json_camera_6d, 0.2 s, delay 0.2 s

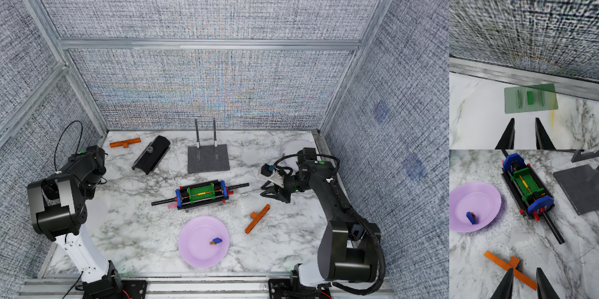R 142 148 816, -73 30 61, 22 -74 63, 26. L -573 187 888, -65 62 44, -22 -71 67, 21. Camera 887, 1 -65 -76
{"right": {"position": [0.142, 0.148, 0.816], "rotation": [-0.641, -0.600, -0.478, 0.222, -0.742, 0.633], "gripper": 0.026}, "left": {"position": [-0.573, 0.187, 0.888], "rotation": [-0.727, -0.342, -0.595, -0.219, -0.707, 0.673], "gripper": 0.021}}

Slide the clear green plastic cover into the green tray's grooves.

{"right": {"position": [0.142, 0.148, 0.815], "rotation": [-0.641, -0.600, -0.478, 0.222, -0.742, 0.633], "gripper": 0.026}, "left": {"position": [-0.604, 0.202, 0.907], "rotation": [-0.672, -0.299, -0.677, -0.297, -0.729, 0.617], "gripper": 0.021}}
